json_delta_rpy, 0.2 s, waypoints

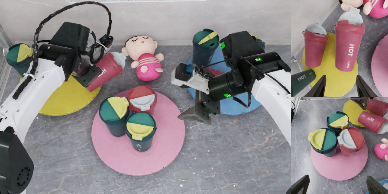R 359 -83 233, 6 74 -67, 100 -9 -1, 92. L 504 197 172, 51 1 -86, -60 -71 -37, 54. Camera -4 -6 866, 51 3 -86, 1 -100 -2

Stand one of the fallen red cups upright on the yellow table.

{"right": {"position": {"x": -0.2, "y": 0.0, "z": 0.0}, "rotation": {"roll": 0.0, "pitch": 0.1, "yaw": 0.0}, "grip": 1.00}, "left": {"position": {"x": 26.4, "y": -23.5, "z": 4.9}, "rotation": {"roll": 12.9, "pitch": -6.1, "yaw": 5.2}, "grip": 1.00}}
